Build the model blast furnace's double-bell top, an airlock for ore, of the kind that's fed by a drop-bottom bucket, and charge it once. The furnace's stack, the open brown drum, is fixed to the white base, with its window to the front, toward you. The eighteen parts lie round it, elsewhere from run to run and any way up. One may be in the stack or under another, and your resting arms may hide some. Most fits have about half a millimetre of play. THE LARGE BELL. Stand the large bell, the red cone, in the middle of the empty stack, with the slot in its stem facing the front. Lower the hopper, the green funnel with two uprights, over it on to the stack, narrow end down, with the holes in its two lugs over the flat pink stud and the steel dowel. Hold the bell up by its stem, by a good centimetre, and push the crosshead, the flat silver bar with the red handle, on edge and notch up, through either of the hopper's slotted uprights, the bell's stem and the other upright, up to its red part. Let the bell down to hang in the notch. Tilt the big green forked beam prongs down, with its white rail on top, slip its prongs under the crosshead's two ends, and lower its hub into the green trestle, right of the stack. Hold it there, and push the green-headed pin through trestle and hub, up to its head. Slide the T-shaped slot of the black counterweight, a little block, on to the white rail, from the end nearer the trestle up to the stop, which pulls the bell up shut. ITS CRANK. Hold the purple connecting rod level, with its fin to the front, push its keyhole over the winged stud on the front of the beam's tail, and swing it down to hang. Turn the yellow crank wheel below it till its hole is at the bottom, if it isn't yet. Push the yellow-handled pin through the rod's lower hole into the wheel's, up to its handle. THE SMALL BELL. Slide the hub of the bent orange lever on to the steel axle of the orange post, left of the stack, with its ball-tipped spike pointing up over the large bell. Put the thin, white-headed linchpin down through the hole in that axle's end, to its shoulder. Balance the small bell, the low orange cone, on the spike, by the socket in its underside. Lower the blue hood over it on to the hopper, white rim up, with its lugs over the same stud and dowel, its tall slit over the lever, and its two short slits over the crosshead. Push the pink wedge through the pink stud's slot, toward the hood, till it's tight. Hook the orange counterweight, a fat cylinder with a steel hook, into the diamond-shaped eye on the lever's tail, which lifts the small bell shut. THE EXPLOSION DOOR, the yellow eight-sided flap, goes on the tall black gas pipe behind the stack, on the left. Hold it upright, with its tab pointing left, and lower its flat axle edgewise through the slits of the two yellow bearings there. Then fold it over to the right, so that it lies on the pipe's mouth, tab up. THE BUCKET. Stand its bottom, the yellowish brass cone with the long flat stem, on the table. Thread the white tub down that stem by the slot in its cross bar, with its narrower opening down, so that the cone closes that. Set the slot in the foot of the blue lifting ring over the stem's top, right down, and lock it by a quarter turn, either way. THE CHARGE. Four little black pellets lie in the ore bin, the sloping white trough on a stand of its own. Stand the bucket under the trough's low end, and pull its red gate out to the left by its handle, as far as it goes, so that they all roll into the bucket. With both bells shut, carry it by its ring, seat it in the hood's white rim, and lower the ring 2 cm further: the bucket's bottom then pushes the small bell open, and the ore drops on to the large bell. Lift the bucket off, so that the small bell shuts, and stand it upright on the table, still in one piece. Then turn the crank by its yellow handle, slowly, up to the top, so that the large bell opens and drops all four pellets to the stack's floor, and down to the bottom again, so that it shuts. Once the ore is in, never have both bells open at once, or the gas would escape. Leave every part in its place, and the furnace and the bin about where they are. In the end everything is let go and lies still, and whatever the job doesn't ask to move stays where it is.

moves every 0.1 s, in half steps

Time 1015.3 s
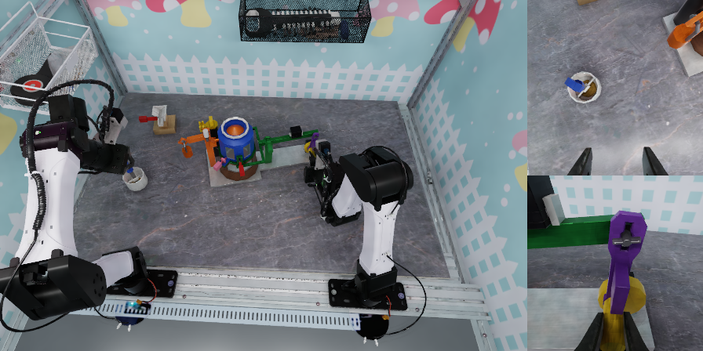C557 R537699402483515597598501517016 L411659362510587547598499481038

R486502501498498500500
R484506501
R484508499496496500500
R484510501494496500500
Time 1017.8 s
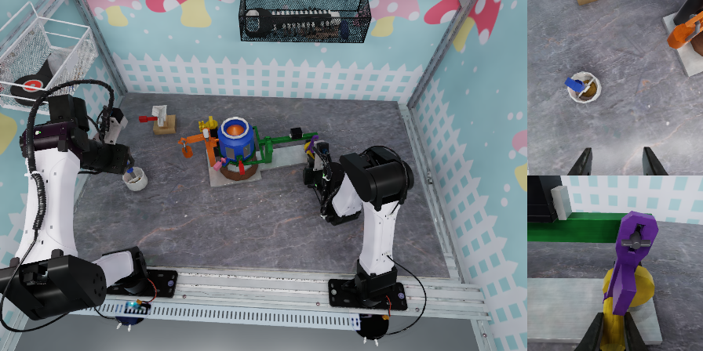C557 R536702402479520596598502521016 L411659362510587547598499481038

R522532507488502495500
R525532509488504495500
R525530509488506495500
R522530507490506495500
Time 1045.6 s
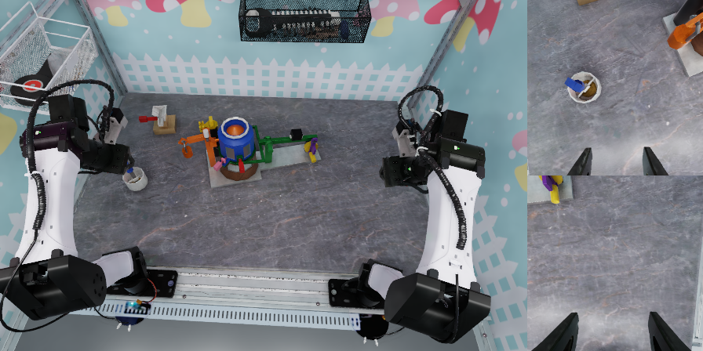C557 R577659355497586551600499507054 L411659362510587547598499481039

hold
hold
hold
hold
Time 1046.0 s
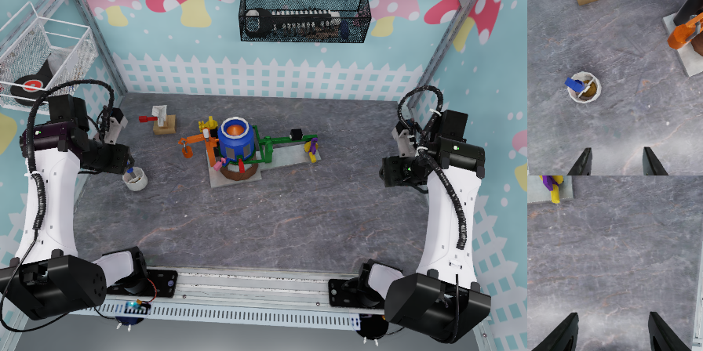C557 R576659355497586551600499507054 L411659362510587547598499481039

hold
hold
hold
hold
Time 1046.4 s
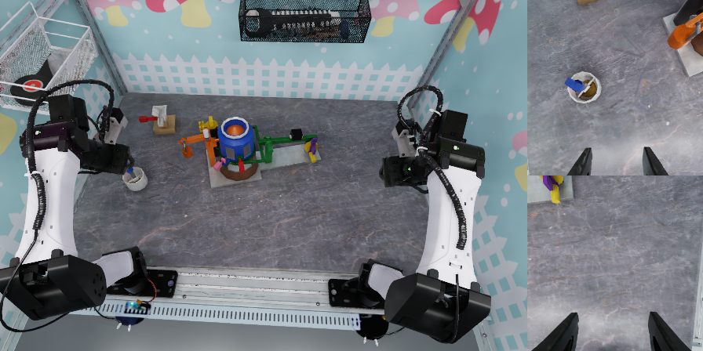C557 R576659355497586551600499507054 L411659362510587547598499481039

hold
hold
hold
hold
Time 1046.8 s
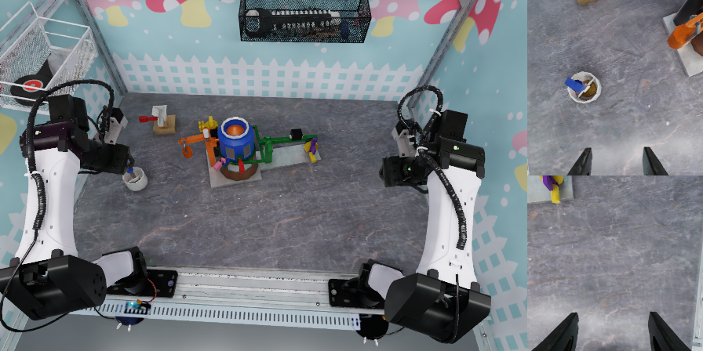C557 R576659355497586551600499507054 L411659362510587547598499481039

done
